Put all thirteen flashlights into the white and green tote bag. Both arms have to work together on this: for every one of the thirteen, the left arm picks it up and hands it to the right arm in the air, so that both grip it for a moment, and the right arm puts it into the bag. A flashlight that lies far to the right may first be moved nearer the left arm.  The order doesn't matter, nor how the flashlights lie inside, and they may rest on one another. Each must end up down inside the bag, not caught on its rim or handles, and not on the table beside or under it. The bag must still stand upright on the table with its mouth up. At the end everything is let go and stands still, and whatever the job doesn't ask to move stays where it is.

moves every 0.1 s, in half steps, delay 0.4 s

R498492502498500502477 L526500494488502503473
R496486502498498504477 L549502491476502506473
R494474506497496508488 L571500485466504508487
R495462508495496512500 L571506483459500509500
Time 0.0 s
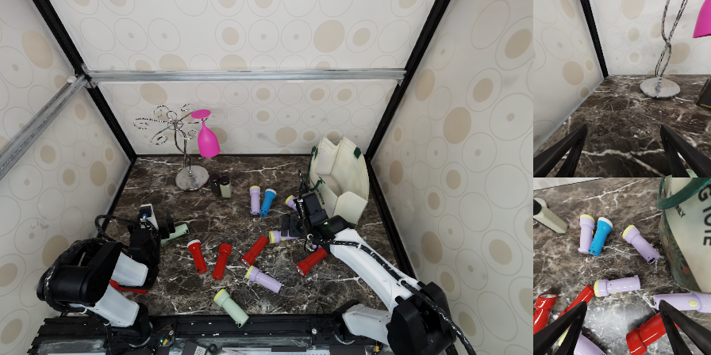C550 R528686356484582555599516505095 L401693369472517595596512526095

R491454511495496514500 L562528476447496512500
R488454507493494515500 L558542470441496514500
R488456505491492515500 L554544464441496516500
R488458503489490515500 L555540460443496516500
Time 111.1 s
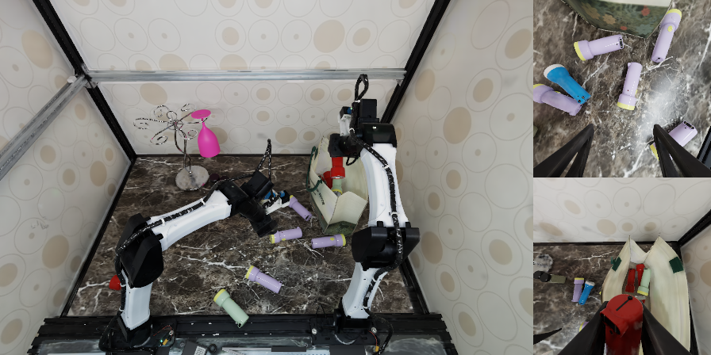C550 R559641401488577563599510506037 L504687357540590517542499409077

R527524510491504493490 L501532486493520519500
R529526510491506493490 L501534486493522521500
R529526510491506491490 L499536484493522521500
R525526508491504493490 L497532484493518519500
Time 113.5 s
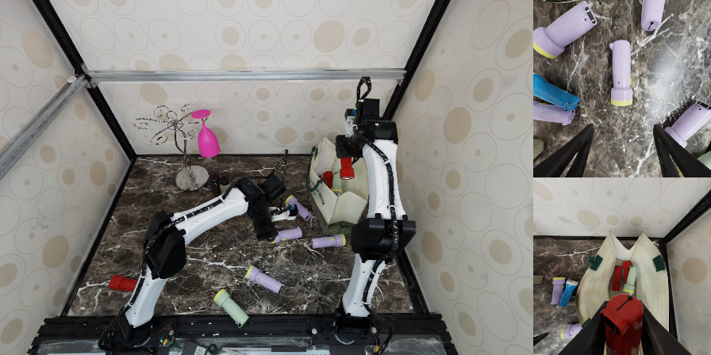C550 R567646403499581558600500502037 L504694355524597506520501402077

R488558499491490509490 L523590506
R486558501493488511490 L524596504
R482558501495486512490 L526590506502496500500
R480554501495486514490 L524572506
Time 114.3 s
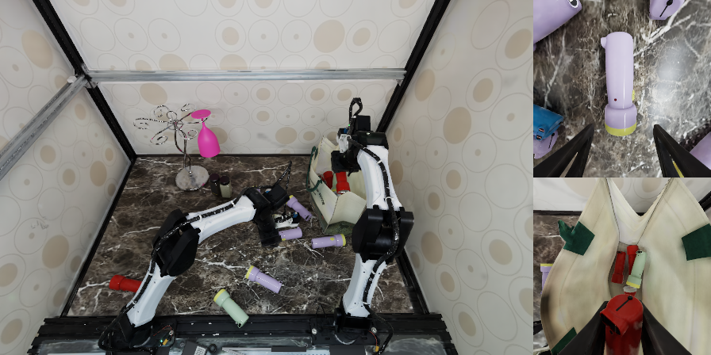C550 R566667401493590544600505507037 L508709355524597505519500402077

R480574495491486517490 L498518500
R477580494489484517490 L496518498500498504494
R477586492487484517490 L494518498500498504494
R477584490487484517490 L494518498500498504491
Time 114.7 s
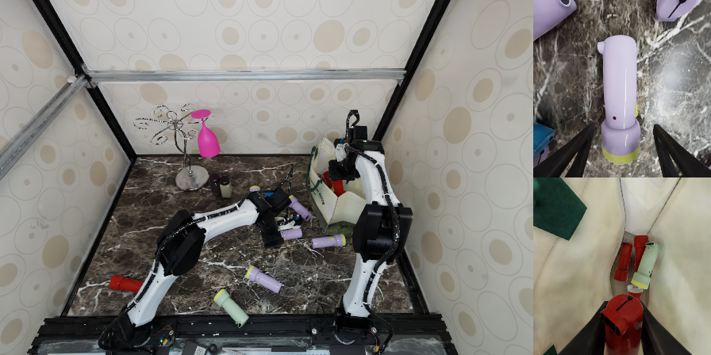C550 R565677399486591538599510511037 L511713356526596507520501402077

R477582488487486517490 L496514498500498504494
R479580485487486519490 L498508500500498502488
R479578485487486519490 L500500502500500500491
R479566485487488517490 L500498502500500500468
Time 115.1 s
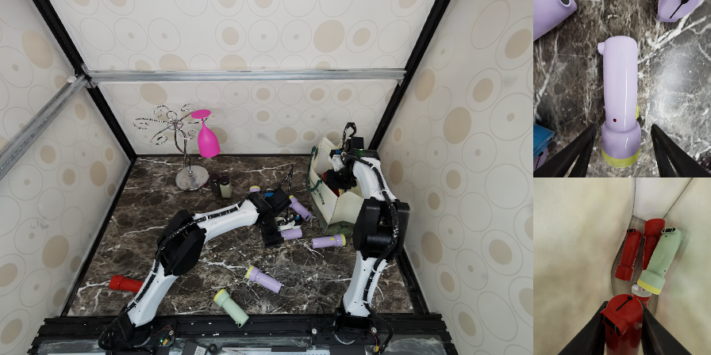C550 R563690397479593531597516516037 L511714356526596507520501402071

R479556485489490517490 L498498502500500500472
R481532489493492513490 L496468500500500500486
R483516493497494512490 L492438501500500500486
R486508495497496510490 L490428499500500500486
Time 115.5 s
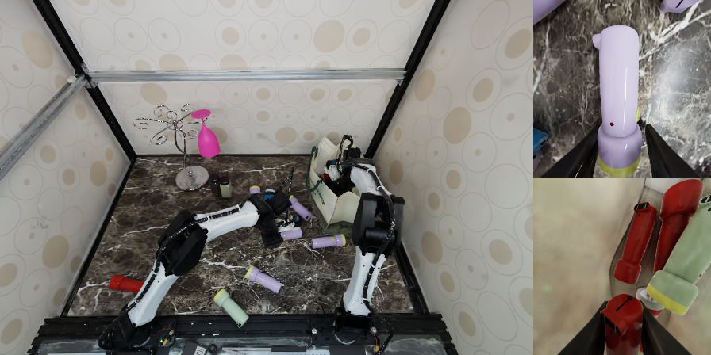C550 R562702395473594523595523520037 L511715356525597507521502402051

R487506493497498510490 L492404503501492492490
R487508491495498508490 L492386507503486484490
R487508489495498508490 L495374508504482478490
R489506491494498506514 L501368512506474468490
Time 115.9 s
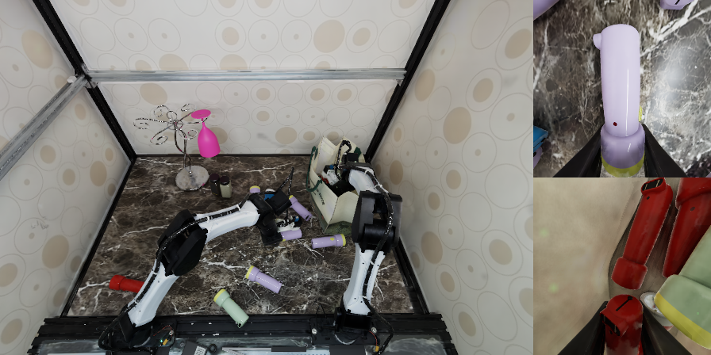C550 R561707394470593520594525522037 L510714356523597506521501402044

R491506491494498504511 L503378516505468460490
R495506492494500504508 L505396514501462454490
R498504494 L511408517499460450490
R508474497498504496500 L517408521498462448490
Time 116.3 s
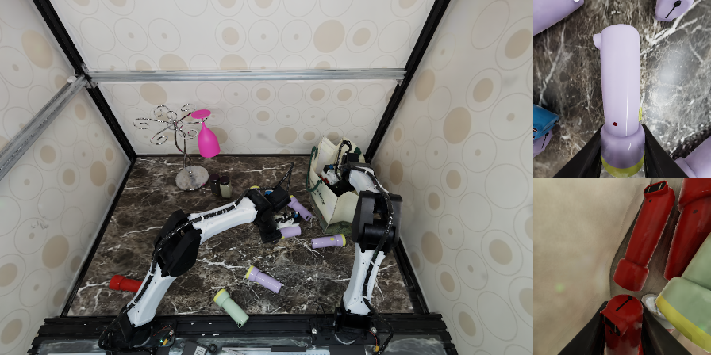C550 R561707394468592521593527523038 L509707355524597506526500403044

R516440499501510490500 L524402524498464446490
R518434505503510488500 L526406522503472454490
R523414506509514483500 L523408520503476456490
R526394502511518479500 L521410519503478458490
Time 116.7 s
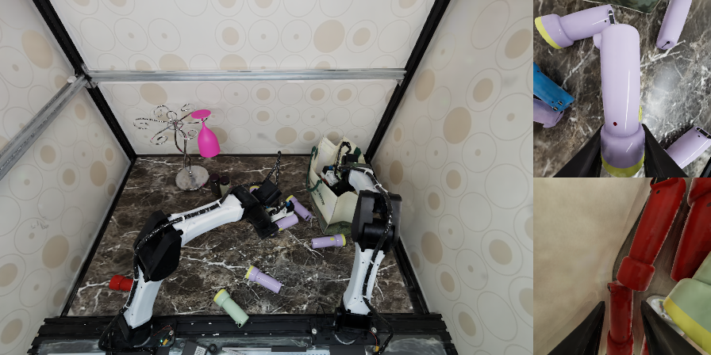C550 R560708393466592519593530523048 L507698356535593511543494410044

R528374498512520477500 L517410517501478456490
R524390502513516481500 L515416517503484462490
R522392494513516481500 L515412517503484462490
R519398485509518479500 L517408517503484460490
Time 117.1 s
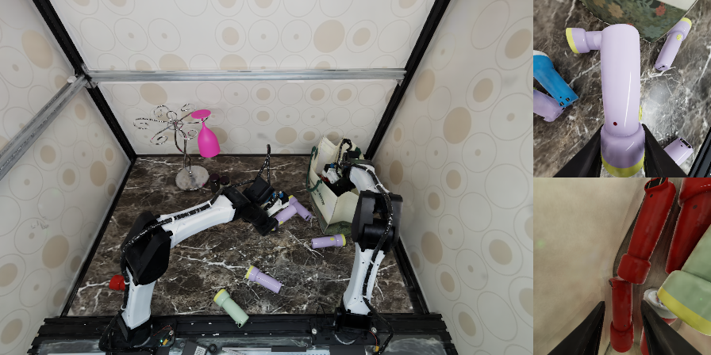C550 R561703393468593517594528519048 L508694357547587515555484418044

R521388479508520477500 L515406517503482458490
R515402487511516481500 L513412515505486462490
R513394485513516481500 L515408517505486462490
R511392483513518479500 L515406517503486460490
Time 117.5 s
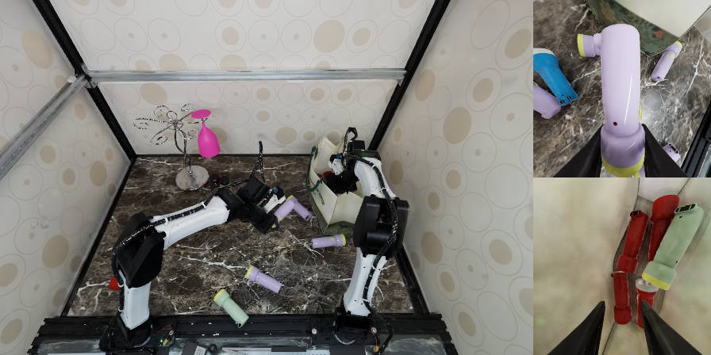C550 R564691393476594523597521514048 L508691358554583517561475425044

R511388481513520479500 L513406517503486458490
R509400483513518481500 L511410515505488462490
R511406481513516483500 L511410515505490464490
R511418483511516483500 L513410515506492466490
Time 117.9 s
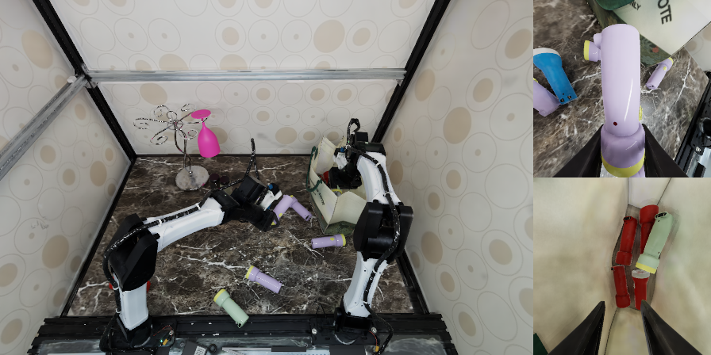C550 R565680391483595525599515508048 L509688359560577520565466432044

R509422485511514485500 L511412513508494465490
R507428487511514485500 L509416511508494469490
R507438487511512487500 L509418509510496471490
R507446487509512487500 L509418509510498473490
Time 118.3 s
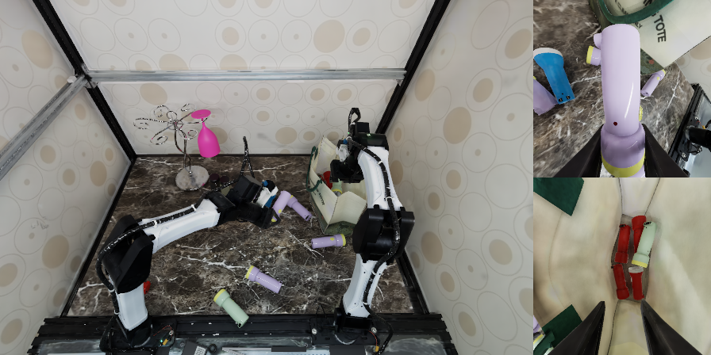C550 R565669390491596528600509503048 L509685360566572522567457439044

R507450489509510489500 L509420509510498473490
R508448493511510489500 L507420510510498475490
R508450495511508489500 L505420510512498475490
R508452495509508489500 L505420510512498477490
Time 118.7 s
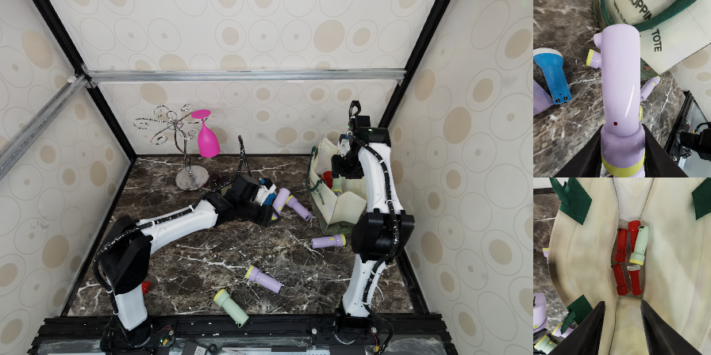C550 R565663389494595530600506499048 L509683361569568523567452443044

R508460497509508489500 L505422508512500477490
R508472497507508491500 L505424510515502479490
R506486500503506492500 L505426508515502481490
R506486500505506492500 L503428508515502483490
